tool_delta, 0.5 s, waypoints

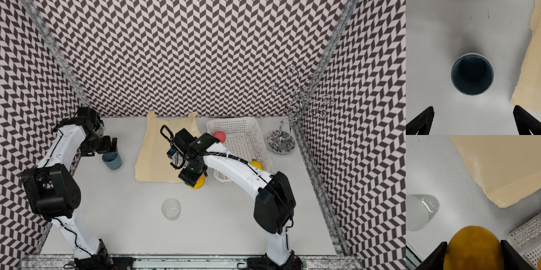R -49 737 397, -19 97 13, 52 -1 85, 64. L -429 754 522, -4 97 23, 99 0 16, 94. Camera 892, -1 78 63, 100 1 0

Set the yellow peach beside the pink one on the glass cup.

R503481489500504494493 L500500500500500500501
